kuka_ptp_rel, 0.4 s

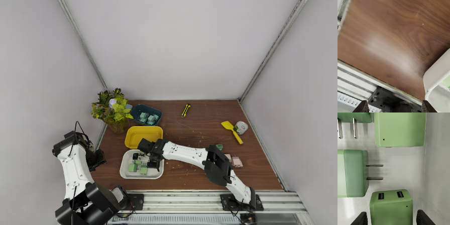R joints 66 133 112 -53 -1 -22, 198 172 35, 8 25 -96, 100 -3 8, 53. L joints 41 70 62 -82 1 7, 142 427 144, 1 0 -100, 56 -83 0, 54. Camera -49 58 799, 64 2 -77, 0 -100 -2

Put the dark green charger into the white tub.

R: PTP_REL {A1 -0.03, A2 -0.01, A3 0.09, A4 -0.16, A5 0.07, A6 -0.04}
R: GRIP(54.1)
L: PTP_REL {A1 -0.10, A2 -0.24, A3 -0.07, A4 -0.37, A5 -0.04, A6 -0.28}
L: GRIP(54.6)
